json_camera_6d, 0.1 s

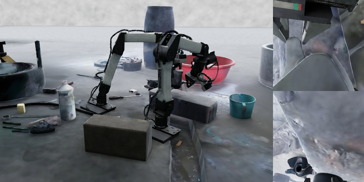R 310 -35 1376, -18 69 71, -73 39 -56, 23. L 232 -92 1389, 37 92 -14, -73 19 -66, 65. Camera 558, 0 -95 -31
{"right": {"position": [0.310, -0.035, 1.376], "rotation": [0.661, 0.613, -0.433, -0.730, 0.390, -0.562], "gripper": 0.023}, "left": {"position": [0.232, -0.092, 1.389], "rotation": [0.580, -0.340, -0.741, -0.728, 0.193, -0.658], "gripper": 0.065}}

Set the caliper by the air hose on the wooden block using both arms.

{"right": {"position": [0.313, -0.032, 1.379], "rotation": [0.653, 0.617, -0.439, -0.736, 0.382, -0.559], "gripper": 0.016}, "left": {"position": [0.232, -0.088, 1.389], "rotation": [0.582, -0.339, -0.739, -0.725, 0.194, -0.660], "gripper": 0.024}}
